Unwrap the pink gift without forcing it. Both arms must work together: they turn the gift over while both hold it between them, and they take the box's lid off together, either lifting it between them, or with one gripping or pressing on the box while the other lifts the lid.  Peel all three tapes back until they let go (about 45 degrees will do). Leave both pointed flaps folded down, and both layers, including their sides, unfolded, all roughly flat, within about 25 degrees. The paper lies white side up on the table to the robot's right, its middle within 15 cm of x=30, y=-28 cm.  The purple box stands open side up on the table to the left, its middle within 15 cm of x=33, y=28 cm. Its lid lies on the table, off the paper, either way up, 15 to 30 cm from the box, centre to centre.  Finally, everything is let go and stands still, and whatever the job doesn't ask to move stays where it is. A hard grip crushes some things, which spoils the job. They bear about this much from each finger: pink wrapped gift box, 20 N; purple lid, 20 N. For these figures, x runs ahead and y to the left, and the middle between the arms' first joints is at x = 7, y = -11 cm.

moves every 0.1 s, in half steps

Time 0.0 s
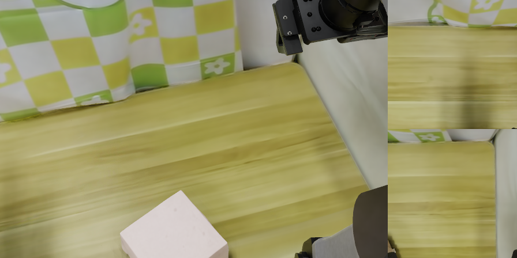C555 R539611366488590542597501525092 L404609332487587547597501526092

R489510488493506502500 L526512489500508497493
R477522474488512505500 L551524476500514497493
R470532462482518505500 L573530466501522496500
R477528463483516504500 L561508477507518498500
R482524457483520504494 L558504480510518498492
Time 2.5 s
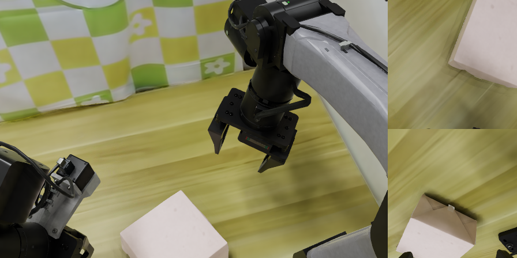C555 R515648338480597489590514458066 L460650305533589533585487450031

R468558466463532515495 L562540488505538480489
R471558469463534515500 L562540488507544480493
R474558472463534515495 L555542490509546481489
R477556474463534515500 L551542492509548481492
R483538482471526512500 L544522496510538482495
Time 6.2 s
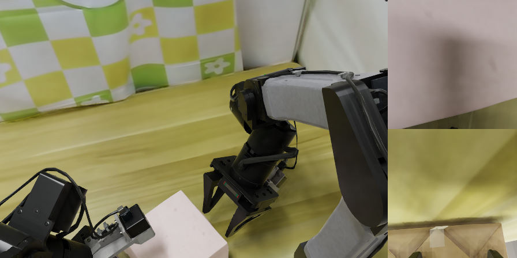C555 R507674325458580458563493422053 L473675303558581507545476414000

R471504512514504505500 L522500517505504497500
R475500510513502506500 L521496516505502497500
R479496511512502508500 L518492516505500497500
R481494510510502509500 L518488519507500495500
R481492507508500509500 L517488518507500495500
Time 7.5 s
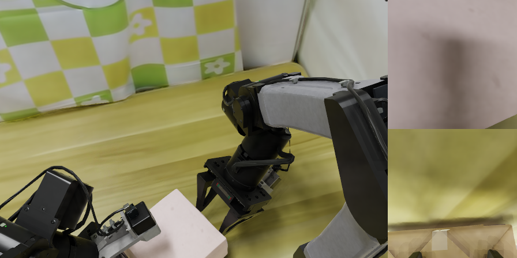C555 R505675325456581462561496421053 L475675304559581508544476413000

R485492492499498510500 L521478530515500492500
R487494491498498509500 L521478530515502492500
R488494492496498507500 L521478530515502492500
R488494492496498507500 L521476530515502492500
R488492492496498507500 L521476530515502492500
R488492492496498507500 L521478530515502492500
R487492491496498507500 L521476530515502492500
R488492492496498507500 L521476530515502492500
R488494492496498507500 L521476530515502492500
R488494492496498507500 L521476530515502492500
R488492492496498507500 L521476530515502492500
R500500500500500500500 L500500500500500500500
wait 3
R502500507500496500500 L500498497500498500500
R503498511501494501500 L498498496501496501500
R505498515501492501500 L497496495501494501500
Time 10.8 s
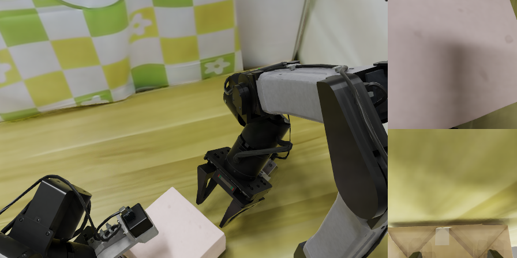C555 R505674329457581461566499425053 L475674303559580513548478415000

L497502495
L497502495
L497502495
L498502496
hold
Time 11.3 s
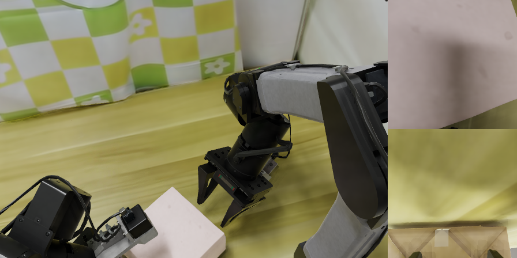C555 R506674329458582461567499425053 L475674302558580512548477415000

hold
hold
R486500504500494500500 L502502504500492500500
R476502508500486500500 L502502510500486500500
R478502507500486500500 L501502511500486500500
R481504494500490500500 L508498518503490500500
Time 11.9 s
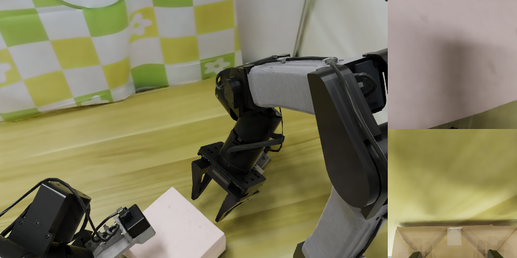C555 R503674331459582460569499428053 L474675302557581513553476419000

R488504486 L514496520506496500500
R489504485 L515494522507498498500
R489504485 L516492525508498497500
R491502486497500500500 L517486529511498494500
R492500485 L520482531514500494500
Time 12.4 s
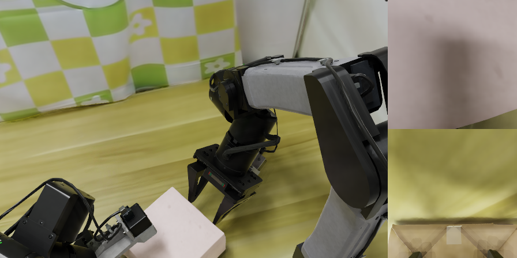C555 R502674330460582459571499430053 L474676303556582513555475420000

R492500485495502503500 L522480533515500492500
R490498481495502503500 L522476536515500492500
R489498479493502505500 L523474537518500492500
R489496479493502505500 L520476534515500492500
R490498481493502505500 L520476531515500492500
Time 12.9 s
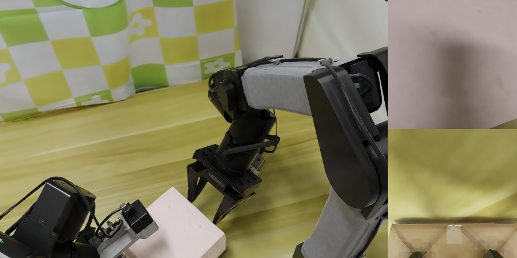C555 R502674330460582458572499430053 L475675304557581515554476419000

R490498481493502505500 L517478529514500494500
R490498481493502505500 L517478529514500494500
R490498481493502505500 L517478529514502494500
R492498482495502503500 L517478529514502494500
R493498483495502503500 L516478527514502494500
R493498483495500503500 L516478527514500494500
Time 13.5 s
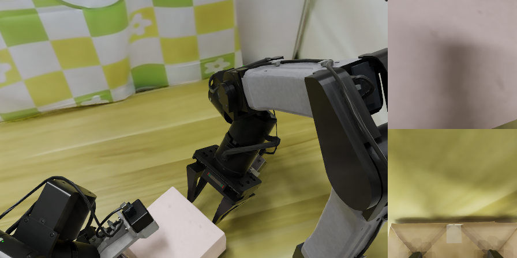C555 R502674329460582459570499429053 L475675304557581515554476419000

R493498483495500503500 L517478526514500494500
R495498485495498503500 L517478526514500494500
R495498485495498503500 L516478527514500494500
R495498485495498503500 L516478527514502494500
R495498485493498505500 L516478527514502494500
R495498485493498505500 L516478527514502494500
R495498485495498503500 L516478527514502494500
R495498485495498503500 L516478527514502494500
R496496483492498503500 L514476523514500494500
R498492482492498503500 L513476522511500494500
R496482480490498505500 L514466520511502494500
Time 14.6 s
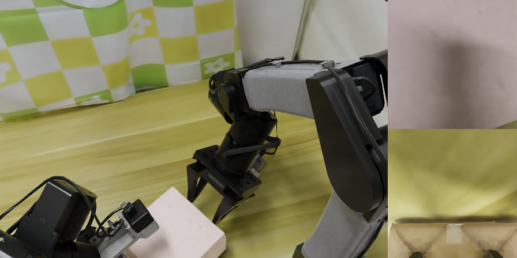C555 R502674329459582459570499429053 L475675304557581515555476420000

R495470479490498505500 L514456518511502494500
R489458488484506512500 L507448531514504488500
R484446497477514520500 L501442544518506483500
R481440507474522525500 L495438557520506480500
R481438512472524528500 L495436563524508479500
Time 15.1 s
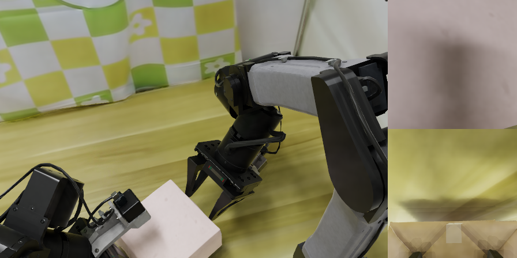C555 R500669330451577458565500424053 L472672307557580516556475421000

R482440511472524528500 L496440558523512478500
R481442510470524530500 L497442554523516478500
R479444511472522531500 L497442551520516478500
R481444512472522531500 L498442550520518475500
R481446515475522531500 L500440548518518473500
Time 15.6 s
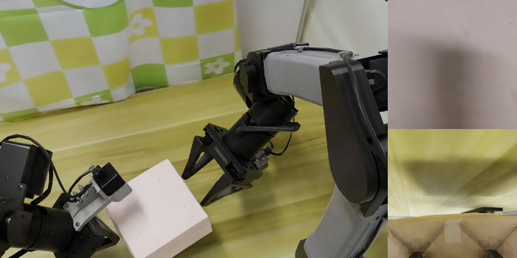C555 R498663333435564459553501415053 L467668315561577519555476420000

R480446517478522531500 L498440547517518472500
R481446518479522532500 L501440544517518472500
R480448520480522531500 L502440542515516471500
R481450521480524531500 L505440539512516468500
R481452524483524531500 L506440535511516467500
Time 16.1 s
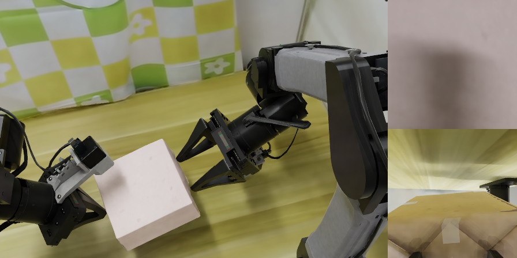C555 R495654337418546465540502408053 L462663325566573520552475419000

R484456524485524529500 L509440532509516465500
R486462522489522528500 L510442525507514466500
R490472520493518523500 L515446516504514466500
R491476519498514517500 L518450510504512469500
R494480516499512513500 L520454505503512470500
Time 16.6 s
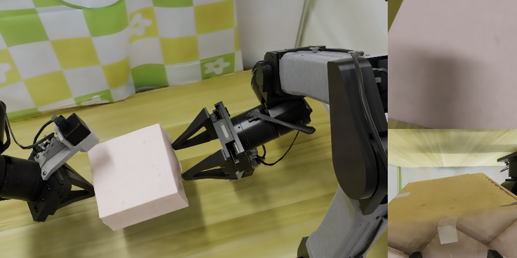C555 R492649339409531471530498404053 L458660332570569520549474417000

R495484514502510510500 L521456503501512472500
R496486513500510508500 L521456503501510472500
R498488514502510507500 L521456503501508472500
R498488514502510507500 L521456503501508469500
R498490514503508505500 L525458499500508470500
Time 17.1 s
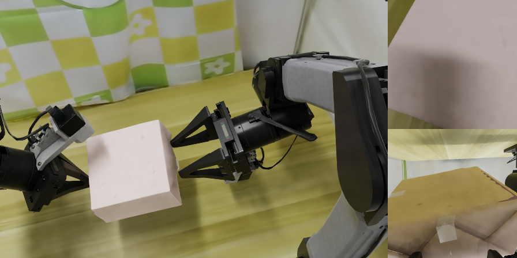C555 R491647339407527474526496403053 L456658335570568521548476416000

R499494516504506504500 L528460493500508470500
R501496517506504503500 L530462487498508472500
R501496514506504503500 L530464484498508472500
R501496514507502501500 L530464484498508472500
R502498513507502501500 L530464484498508472500
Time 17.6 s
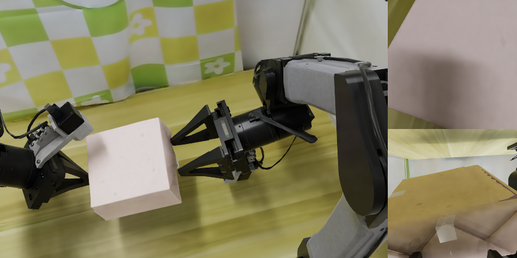C555 R491647340406526476524496403053 L457658335572567520547475415000

R502498510507502501500 L528466487497506473500
R500498508 L525468490497506476500
R499498504 L521474495499504480500
R499498499 L518478498502502483500
R499498499 L516482501502502486500
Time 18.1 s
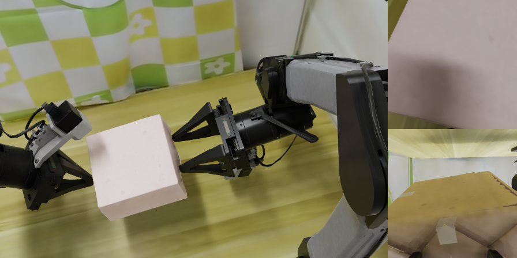C555 R492647341406526478522499403053 L458656334575564518544472415000

L516484501502502486500
L516484501502502486500
L516484501502502486500
L516484501501502487500
L516484501501502487500
L516484501501502487500
L516484501502502489500
L516484501502502489500
L516484501502502489500
R497498497513494504500 L516484501502502489500
R497498497527490506500 L517484499504502487500
R497498497540486509500 L518484500502502489500
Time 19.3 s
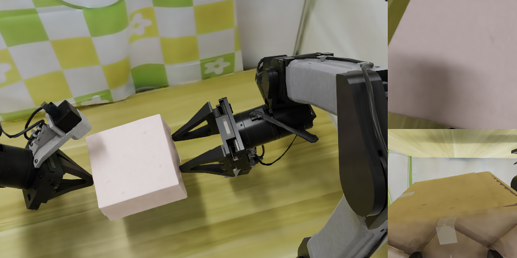C555 R492647341406526478524504403053 L458656334575563518544471415000

R496498496549484511500 L518484500502502489500
R496498496553484513500 L518484500504502487500
R496500496555484514500 L520484502504502487500
R496498496585474519500 L520484502504502487500
R494500495613466526500 L518484500504502487500
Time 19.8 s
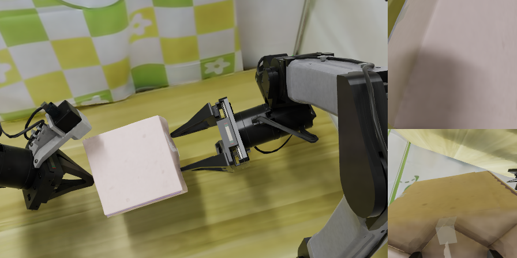C555 R492647342406526479530538412053 L458655334576563517544471415000

R495500493635460532500 L517484502504502487500
R495500493648456536500 L517484502504502487500
R497502492653454535500 L520484502504502487500
R497502492656454535500 L519484503504502487500
R497504492659454535500 L519484503504502487500
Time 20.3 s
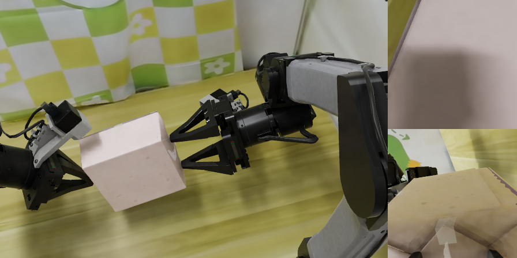C555 R491646342405525479529593479053 L458656334575563517544471415000

R497504492660454534500 L519484503504502487500
R498506490660454534500 L519484503504502487500
R498506490660454534500 L519484503504502487500
R498508490660454534500 L519484503504502487500
R498508490660454534500 L517484502502502489500
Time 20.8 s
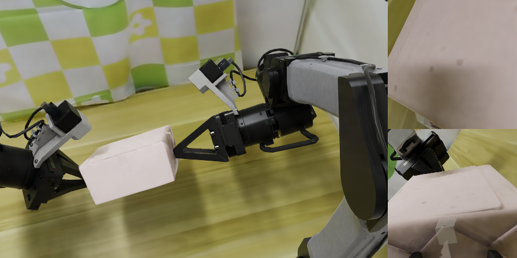C555 R491646342405524479504574568053 L458655334576563517544471415000

R498508490662454532500 L517484502502502489500
R498510490662454532500 L517484502504502487500
R509530492624466512500 L527498508503508497500
R524552494585482493500 L533512514502512504500
R534568495551498476500 L542524519500518508500
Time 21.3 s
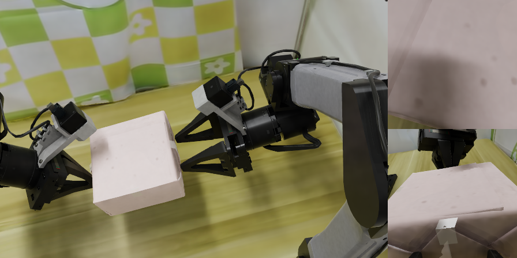C555 R493647342405527482484510598053 L459657334575565514542470414000

R538576496534506468500 L547528523502520513500
R537578498524510465500 L547526523502518513500
R537578498515512465500 L548524524504518514500
R537576501509514465500 L550524526505518512500
R536572502508514467500 L553524528505518512500
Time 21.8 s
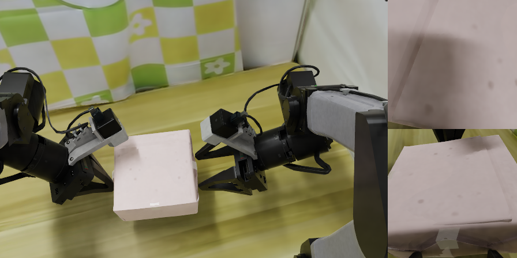C555 R500660340412546494494501600053 L465665336566575502534472410000

R533566502505516470500 L554526530506518511500
R530560500504516474500 L556526531508518509500
R517546502503510481500 L545526527509512505500
R503532503502506489500 L535524524511506499500
R495522503501502496500 L522526520510502498500
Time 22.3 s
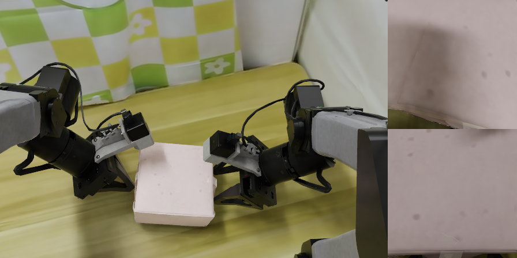C555 R506671340422562502502500600053 L471670339562578496527474407000

R490522499500498497500 L512534514507500501500
R495520493497498497500 L500540506503498505500
R502520486493498496500 L487540499499496510500
R514518488497496497500 L476534497499496510500
R526514491 L463532499498498509500
